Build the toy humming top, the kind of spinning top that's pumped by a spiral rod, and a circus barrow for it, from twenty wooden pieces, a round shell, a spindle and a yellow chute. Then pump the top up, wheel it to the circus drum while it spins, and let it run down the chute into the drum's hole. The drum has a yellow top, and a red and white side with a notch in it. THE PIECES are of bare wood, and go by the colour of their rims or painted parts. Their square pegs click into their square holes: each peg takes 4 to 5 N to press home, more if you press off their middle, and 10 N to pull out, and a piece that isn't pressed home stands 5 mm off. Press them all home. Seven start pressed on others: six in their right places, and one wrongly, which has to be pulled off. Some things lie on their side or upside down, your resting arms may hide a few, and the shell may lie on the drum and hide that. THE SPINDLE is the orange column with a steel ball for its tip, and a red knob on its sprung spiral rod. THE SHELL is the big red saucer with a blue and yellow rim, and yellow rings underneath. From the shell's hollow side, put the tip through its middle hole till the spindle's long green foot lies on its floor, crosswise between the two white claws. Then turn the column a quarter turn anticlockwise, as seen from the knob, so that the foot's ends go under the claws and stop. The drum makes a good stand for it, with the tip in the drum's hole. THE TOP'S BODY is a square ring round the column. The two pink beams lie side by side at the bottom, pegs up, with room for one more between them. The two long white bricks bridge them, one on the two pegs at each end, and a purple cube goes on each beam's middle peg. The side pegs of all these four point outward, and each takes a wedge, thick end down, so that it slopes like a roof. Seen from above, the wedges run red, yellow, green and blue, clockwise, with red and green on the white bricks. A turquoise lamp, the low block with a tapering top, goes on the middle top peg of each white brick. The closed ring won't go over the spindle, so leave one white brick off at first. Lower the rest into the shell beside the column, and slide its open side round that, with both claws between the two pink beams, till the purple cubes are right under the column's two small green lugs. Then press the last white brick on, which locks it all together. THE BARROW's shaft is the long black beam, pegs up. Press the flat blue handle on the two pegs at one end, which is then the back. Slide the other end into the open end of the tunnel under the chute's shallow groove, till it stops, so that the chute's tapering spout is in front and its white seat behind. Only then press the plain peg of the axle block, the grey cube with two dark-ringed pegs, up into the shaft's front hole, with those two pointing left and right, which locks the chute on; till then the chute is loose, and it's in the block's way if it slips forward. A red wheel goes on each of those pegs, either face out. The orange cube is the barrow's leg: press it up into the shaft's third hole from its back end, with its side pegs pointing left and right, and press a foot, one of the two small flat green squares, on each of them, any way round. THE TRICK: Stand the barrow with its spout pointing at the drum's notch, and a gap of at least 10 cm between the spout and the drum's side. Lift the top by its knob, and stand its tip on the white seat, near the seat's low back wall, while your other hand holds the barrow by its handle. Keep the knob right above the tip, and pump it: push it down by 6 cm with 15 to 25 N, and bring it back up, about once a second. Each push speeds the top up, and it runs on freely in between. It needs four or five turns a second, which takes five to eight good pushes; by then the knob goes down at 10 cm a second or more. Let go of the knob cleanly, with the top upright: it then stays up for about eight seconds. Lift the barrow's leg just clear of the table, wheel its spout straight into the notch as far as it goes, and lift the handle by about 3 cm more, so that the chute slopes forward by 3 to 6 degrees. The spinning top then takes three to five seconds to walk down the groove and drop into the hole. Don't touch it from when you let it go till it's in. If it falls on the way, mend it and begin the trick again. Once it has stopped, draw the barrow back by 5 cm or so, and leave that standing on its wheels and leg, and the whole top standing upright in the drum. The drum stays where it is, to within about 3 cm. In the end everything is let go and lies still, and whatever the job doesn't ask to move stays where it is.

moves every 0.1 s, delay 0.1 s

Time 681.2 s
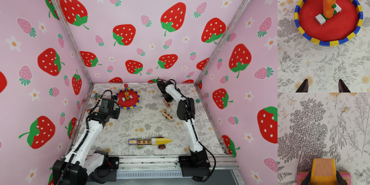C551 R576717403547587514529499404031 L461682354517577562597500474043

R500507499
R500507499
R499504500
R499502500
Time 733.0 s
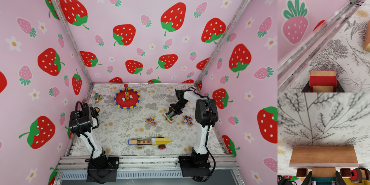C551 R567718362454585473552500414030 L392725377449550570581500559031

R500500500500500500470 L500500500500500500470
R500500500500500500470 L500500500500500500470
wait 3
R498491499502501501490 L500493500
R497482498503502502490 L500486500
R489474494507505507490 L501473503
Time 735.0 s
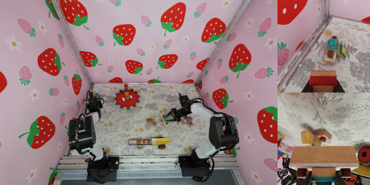C551 R553702346429570498534532412030 L409700386462551577591507540031

R481472494512500513490 L539486502496512502490
R482474501512500511490 L537485500496512503490
R483477503510500509490 L539487498496512503490
R483479499509500508490 L546487498496515504490
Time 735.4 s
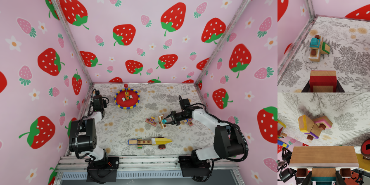C551 R548699341424565502530539413030 L421698387470553580595511528031

R486479501509500507490 L539488498497512503490
R491481506509500506490 L536488496497512503490
R494483509508500505490 L539489494497513504490
R495485508508499504490 L547488494497515504490
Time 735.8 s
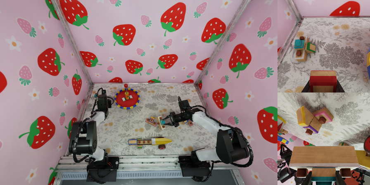C551 R546698340422563503529540413030 L433696387479554581598515515031

R495485507508499504490 L538488495498513503490
R495486507508499504490 L536489493498512504490
R496487506507499504490 L538491491498513504490
R497490505505499503490 L547491489498516504490
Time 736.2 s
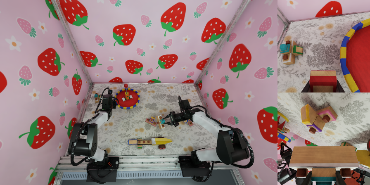C551 R545695341421561506528545415030 L445695386488555582598519502031

R498495503503499502490 L536491491498513503490
R499497502 L534492489498512503490
R500498502 L537492487498514504490
L546492485498516504490
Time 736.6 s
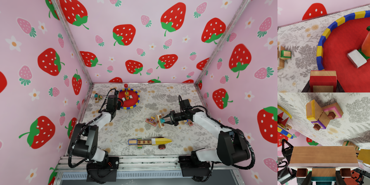C551 R545694341420559506528547416030 L456695384496557582597523489031

L551491482499518505490
L548493481499518505490
L545493480499517505490
L544494478498517505490
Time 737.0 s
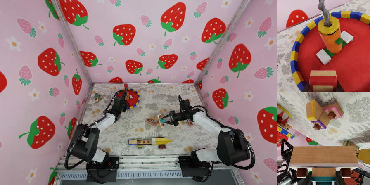C551 R545694341420559506528547416030 L471694380508558581591528471031

L544495475498518505490
L542495475499517505490
L542494473499518505490
L542495472499518505490
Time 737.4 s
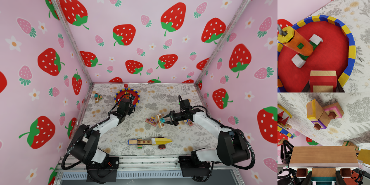C551 R545694342420559507528547417030 L485695374519559578583533455031

L540495471499518505490
L539495469499518505490
L539494468500518505490
L537494468500518504490
